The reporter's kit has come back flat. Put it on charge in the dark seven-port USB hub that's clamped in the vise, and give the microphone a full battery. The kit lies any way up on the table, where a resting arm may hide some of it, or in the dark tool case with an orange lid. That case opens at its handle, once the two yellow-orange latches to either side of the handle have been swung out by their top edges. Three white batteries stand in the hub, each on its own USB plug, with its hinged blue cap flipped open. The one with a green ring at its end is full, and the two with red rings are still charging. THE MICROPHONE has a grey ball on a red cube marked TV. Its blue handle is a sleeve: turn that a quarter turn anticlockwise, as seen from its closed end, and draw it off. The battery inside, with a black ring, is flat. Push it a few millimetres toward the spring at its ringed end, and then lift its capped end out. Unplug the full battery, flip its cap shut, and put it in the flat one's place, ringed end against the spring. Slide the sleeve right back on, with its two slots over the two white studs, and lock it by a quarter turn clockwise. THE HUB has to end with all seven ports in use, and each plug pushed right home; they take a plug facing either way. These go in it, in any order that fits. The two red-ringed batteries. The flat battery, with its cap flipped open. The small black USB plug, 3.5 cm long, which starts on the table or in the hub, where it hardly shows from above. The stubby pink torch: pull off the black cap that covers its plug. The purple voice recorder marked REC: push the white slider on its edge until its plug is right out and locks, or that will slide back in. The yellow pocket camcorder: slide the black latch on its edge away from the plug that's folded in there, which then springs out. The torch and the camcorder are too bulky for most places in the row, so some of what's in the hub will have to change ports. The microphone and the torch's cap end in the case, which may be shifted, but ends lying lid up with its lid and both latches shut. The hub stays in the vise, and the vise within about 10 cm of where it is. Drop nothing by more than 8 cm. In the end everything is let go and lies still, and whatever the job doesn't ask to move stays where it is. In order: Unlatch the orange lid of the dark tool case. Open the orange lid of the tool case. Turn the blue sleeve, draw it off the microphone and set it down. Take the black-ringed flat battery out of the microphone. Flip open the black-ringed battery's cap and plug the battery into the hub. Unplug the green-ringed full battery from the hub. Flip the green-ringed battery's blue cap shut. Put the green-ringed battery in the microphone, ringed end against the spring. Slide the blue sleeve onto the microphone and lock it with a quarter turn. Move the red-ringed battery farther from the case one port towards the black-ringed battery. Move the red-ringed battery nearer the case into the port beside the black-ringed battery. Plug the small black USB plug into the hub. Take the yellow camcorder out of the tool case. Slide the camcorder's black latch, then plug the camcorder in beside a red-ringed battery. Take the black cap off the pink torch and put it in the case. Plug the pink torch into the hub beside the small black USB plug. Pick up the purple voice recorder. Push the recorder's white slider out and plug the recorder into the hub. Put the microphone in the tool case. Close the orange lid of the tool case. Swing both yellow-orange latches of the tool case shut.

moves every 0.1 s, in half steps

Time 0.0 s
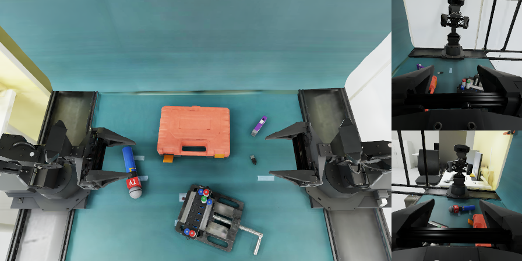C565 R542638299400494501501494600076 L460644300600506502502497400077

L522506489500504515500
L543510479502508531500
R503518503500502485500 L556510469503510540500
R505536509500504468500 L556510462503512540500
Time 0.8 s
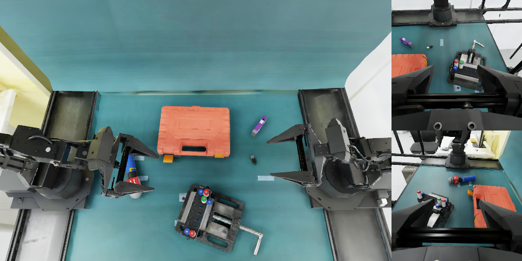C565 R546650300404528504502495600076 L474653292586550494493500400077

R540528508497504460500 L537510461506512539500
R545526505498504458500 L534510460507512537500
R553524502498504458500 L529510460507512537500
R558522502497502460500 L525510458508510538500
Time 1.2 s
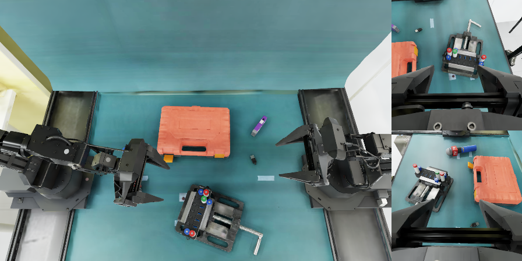C565 R555657302415553505504496600076 L480659286569571491486501401077

R565522498496500457500 L522508461508510538500
R571518496496500457500 L518508460508510538500
R572512497496502462500 L512506466508510533500
R567508495496500466500 L508502469508508529500
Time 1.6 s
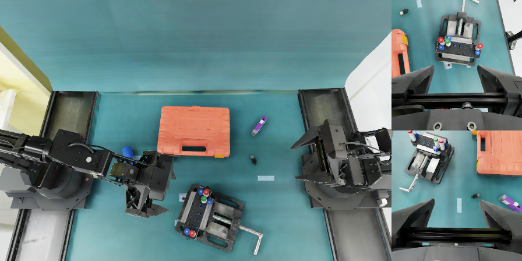C565 R567662301432574504503497600076 L482664281549587493480503402077

R553502496496500473500 L507496473506508522500
R545498496497500480500 L505492476506506517500
R536494497498500484500 L504488480504504512500
R529492497498500488500 L502488484503504510500
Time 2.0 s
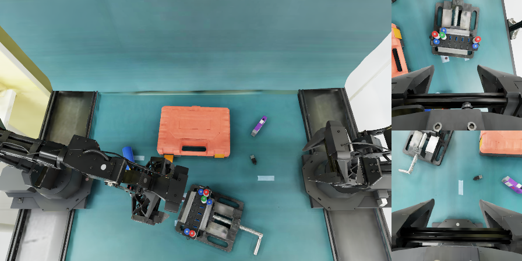C565 R575664301444583503503498600076 L482667278536593495477504403077

R523492496497500490500 L502484486502504505500
R518492499499500493500 L501484487501502503500
R515490500500500496500 L502482486501502503500
R513490499500500496500 L503484486501502503500
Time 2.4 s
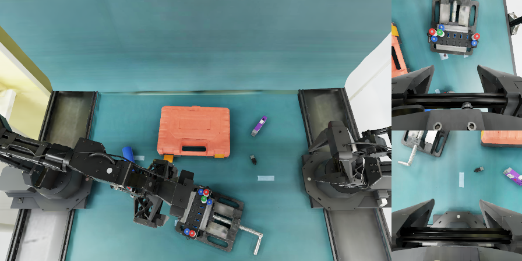C565 R579664301449586503503499600076 L482668277531595496476504403077

R514492497500500494500 L503482488501502503500
R512492498500500496500 L503482488
R506490496 L500480489
R501488498 L501480492
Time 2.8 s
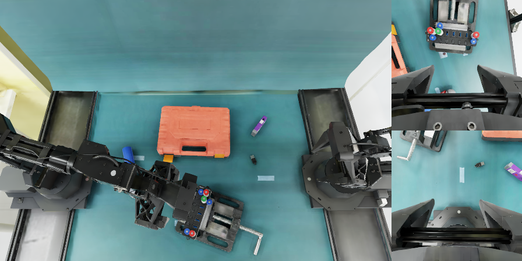C565 R581664300451587503503499600076 L482668276528596497475504403077

R498488499 L503478493
R496488499 L502478494
R496490499 L503478493
R496490499 L500482494
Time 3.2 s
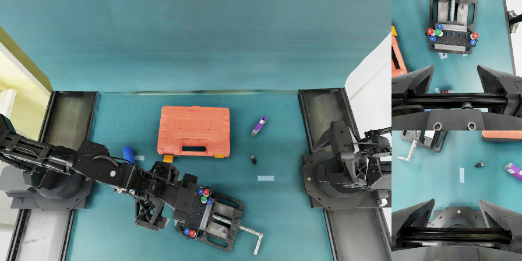C565 R581664300451587503504499600076 L482667275529596497475504403077

R498492499 L499484497
R498496499 L499488497
L500492500
L500496500
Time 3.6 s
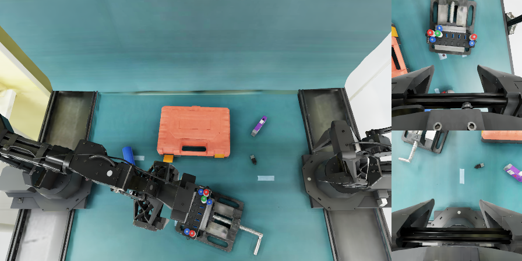C565 R581663300450587503504499600076 L482666275530595496475504403077

hold
hold
R472490506501500492460
R446482511502502486460
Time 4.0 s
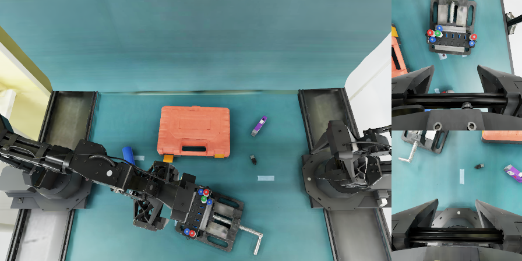C565 R578662300453588503503498600053 L482666275530595496475504403077

R432478514501504481460
R426482518502502484460
R423488521502504484468
R425490521502504486486
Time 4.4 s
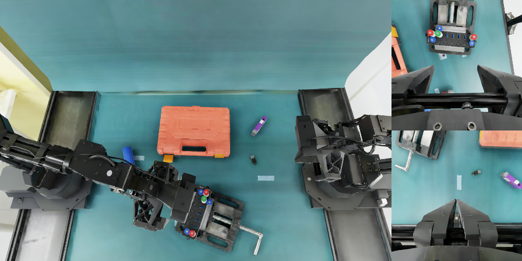C565 R564660303465593504504498600000 L482666275530595496475504403077

R425496521502502486500
R424502523502502486500
R427506525501502487500
R430514524502502490500
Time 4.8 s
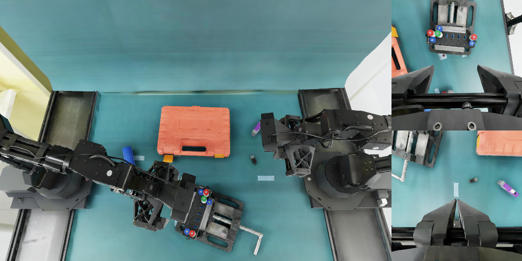C565 R551661306475597504504497600000 L482666275530595496475504403077

R431520526502502490500
R434522525501502492500
R438528527501504492500
R440532525501502492500
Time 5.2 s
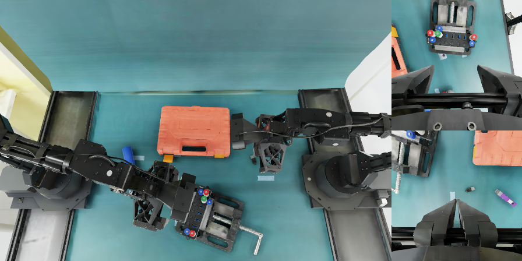C565 R538668310483598504505497600000 L482666275530595496475504403077

R443532524501502492500
R446538526501502492500
R448542527500502494500
R453542526500502494500
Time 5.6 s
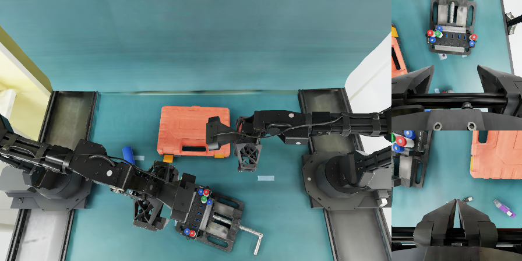C565 R528677314491600504505497600000 L482666275530595496475504403077

R457546526500502494500
R460546525500502496500
R466542521501500498500
R478524517
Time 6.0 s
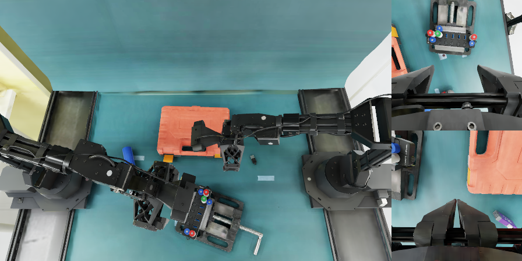C565 R522688317497600503505497600000 L482666275530595496475504403077

R484518513502502501500
R488514514
R488514514502502501500
R490508513
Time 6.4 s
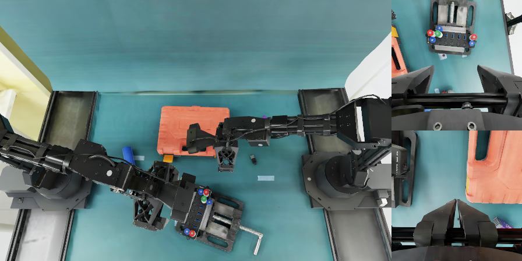C565 R519694318500600503505497600000 L482666275530595496475504403077

R491502511
R492498510501500503500
R494494510
R493492508
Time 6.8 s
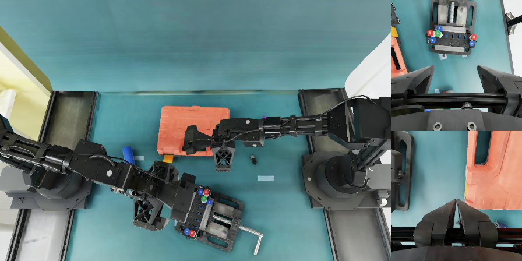C565 R518698319501600503505497600000 L482666275530595496475504403077

R494494510
R494492509
R494486509
R499482508
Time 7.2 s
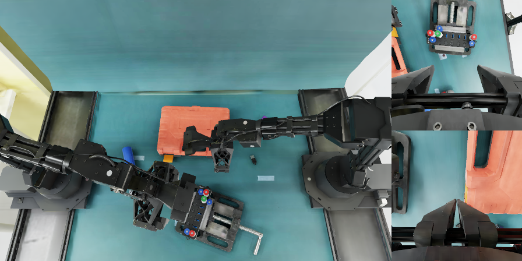C565 R517700319501600503505497600000 L482666275530595496475504403077

R499478508
R500478506
R500478506
R500478506
R499482504
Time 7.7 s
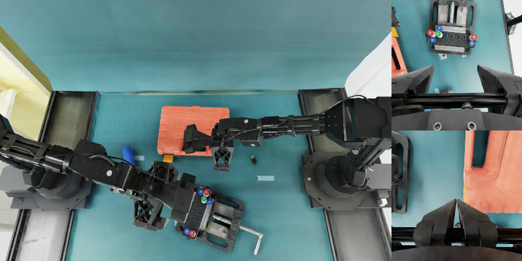C565 R517698320500600503505497600000 L482666275530595496475504403077

R499488502
R501494498
hold
hold
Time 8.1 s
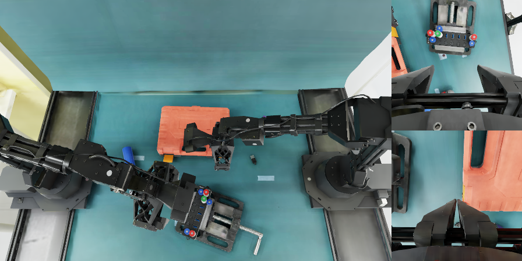C565 R517697320499600503505497600000 L482666275530595496475504403077

hold
hold
R503522508499498497500
R505542515499496497500
R506546517
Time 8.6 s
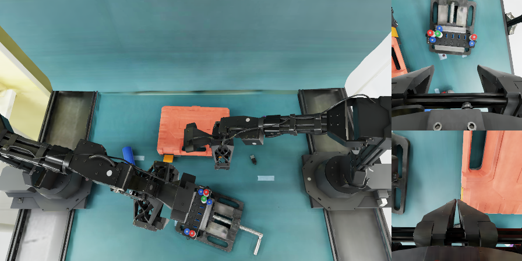C565 R516699321497600504503496600000 L482666275530595496475504403077

R508544516
R509536510
R510536508498500495500
R514536503499500493500
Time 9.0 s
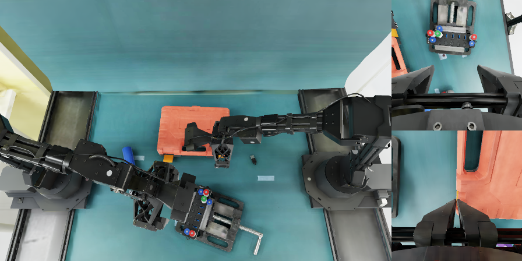C565 R517702323497600504503496600000 L482666275530595496475504403077

R517536500497500490500
R513530490497500492500
R511526483497500492500
R509522478497500492500
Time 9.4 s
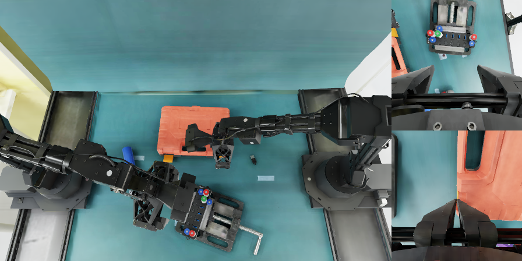C565 R518704323499600503503497600000 L482666275530595496475504403077

R508522471497498492500
R506520470498498495500
R505520472
R504518480
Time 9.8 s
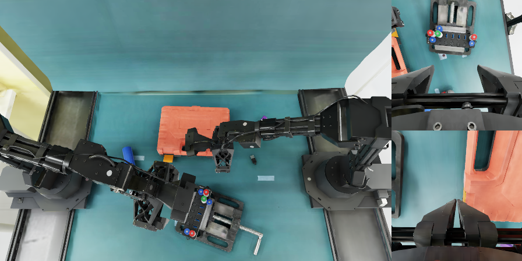C565 R518705320499600503502497600000 L482666275530595496475504403077

R504516484
R503516488499502497500
R503516488
R506516491
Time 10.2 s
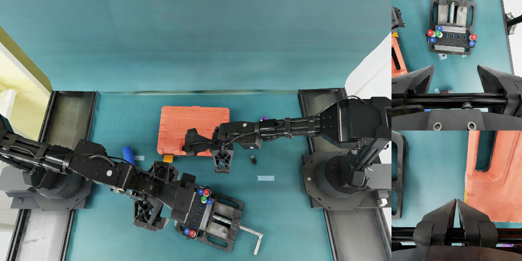C565 R517705319499600503503497600000 L482666275530595496475504403077

R505514493501500498500
R505514493
R501510496
R500494485
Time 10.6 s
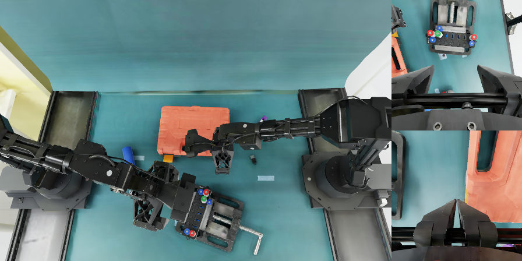C565 R517705319499600503504497600000 L482666275530595496475504403077

R498480473
R497456490
R494434510
R491448518
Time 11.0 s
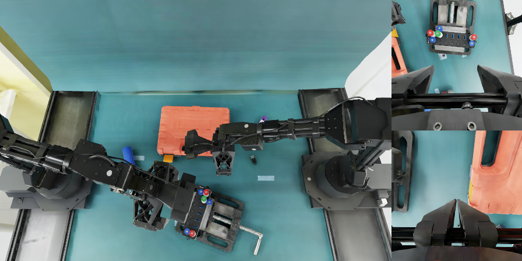C565 R518700317502600503503497600000 L482666275530595496475504403077

R492470514
R494486510
R493488508
R493490506
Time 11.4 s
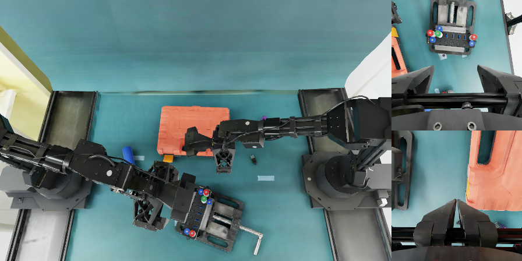C565 R518698318501600503503497600000 L482666275530595496475504403077

R491490505
R493490506
R497494503
hold
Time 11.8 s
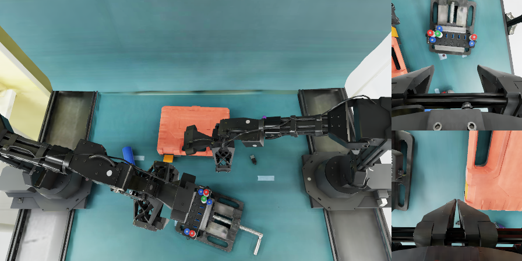C565 R517697319500600503503497600000 L482666275530595496475504403077

hold
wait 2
R499512508
R498524514
R500534517
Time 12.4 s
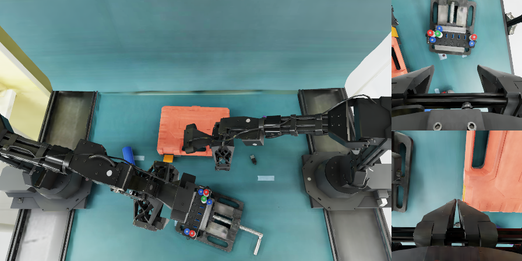C565 R516697320498600503503497600000 L482666275530595496475504403077

R503546519
R507544514
R511540511
R514538508499500493500
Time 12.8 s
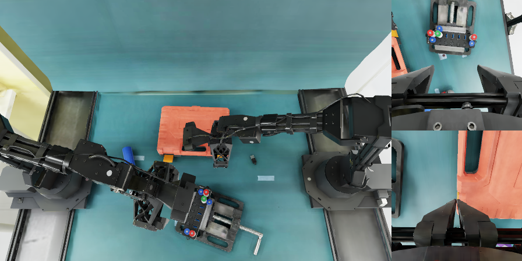C565 R515701323497600504503496600000 L482666275530595496475504403077

R516538504499500493500
R520540499497500490500
R522538498497500490500
R520534489496500490500
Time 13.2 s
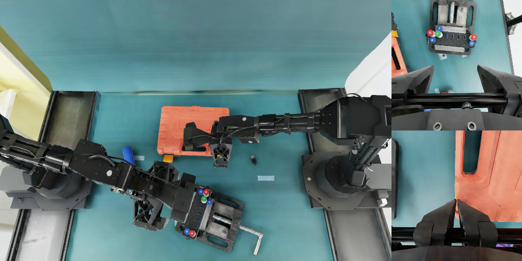C565 R516703324497600504503496600000 L482666275530595496475504403077

R518532477496500490500
R516530470495500491500
R517532464495498491500
R515532463495498491500
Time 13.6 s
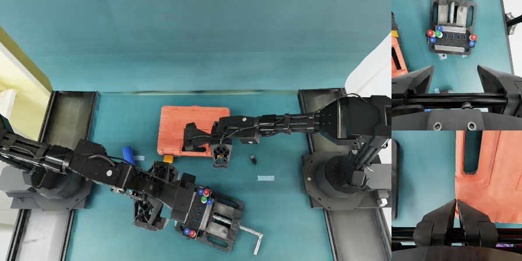C565 R516704323498600503503497600000 L482666275530595496475504403077

R516530461496498490500
R512522470499500493500
R512520481
R512520486
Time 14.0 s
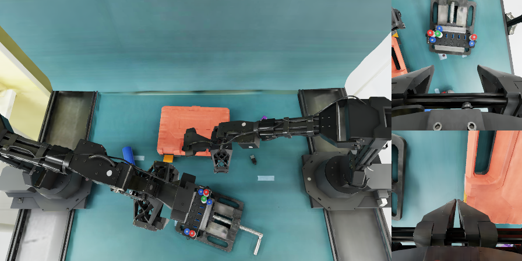C565 R516705320498600502503498600000 L482666275530595496475504403077

R511520489
R510518491500500496500
R508514497
R504508500
